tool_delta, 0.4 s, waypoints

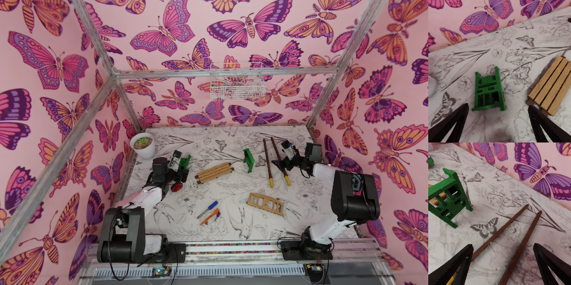R 335 788 553, -53 54 66, 72 -12 68, 92. L -189 781 490, 25 56 79, 92 12 -38, 92. Camera 887, -1 77 64, 100 2 0

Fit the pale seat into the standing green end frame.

R534447538567495460500 L485590537439487537495
